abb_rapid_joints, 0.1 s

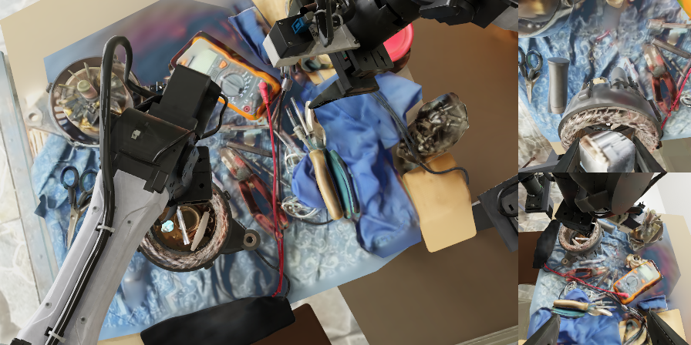R joints 36 98 102 -63 -32 -41, 278 -90 278, 4 69 -73, 100 -7 -1, 76. L joints -51 118 110 -83 -1 -28, 253 105 142, 1 4 -100, -37 -93 -4, 43. Camera 85 69 1036, 15 -8 -99, -47 -88 0
T_ROB_R: MoveAbsJ [35.7,98.3,101.9,-63.2,-31.6,-40.9], vmax, fine, tool0;
T_ROB_R: g_MoveTo 76.2;
T_ROB_L: MoveAbsJ [-50.6,117.9,109.8,-83.4,-1.5,-28.2], vmax, fine, tool0;
T_ROB_L: g_MoveTo 43.4;

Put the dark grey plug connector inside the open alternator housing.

T_ROB_L: MoveAbsJ [-51.7,111.5,99.9,-79.5,0.1,-21.0], vmax, fine, tool0;
T_ROB_L: g_MoveTo 26.2;
